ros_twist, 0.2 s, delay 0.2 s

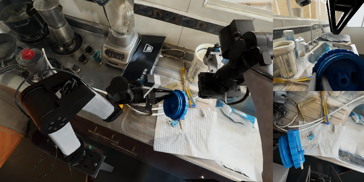R 312 -123 256, 14 8 -99, 35 -94 -3, 32. L 313 -18 187, 43 -90 6, -90 -44 -3, 10. Camera 14 -14 706, 44 19 -88, 38 -92 0

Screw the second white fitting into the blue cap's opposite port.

right_twist: {linear: {x: 0.092, y: -0.074, z: -0.229}, angular: {x: -0.09, y: 0.22, z: 0.15}}
right_gripper: {position: 0.033}
left_twist: {linear: {x: -0.037, y: 0.080, z: 0.045}, angular: {x: 0.85, y: -1.71, z: 0.01}}
left_gripper: {position: 0.000}
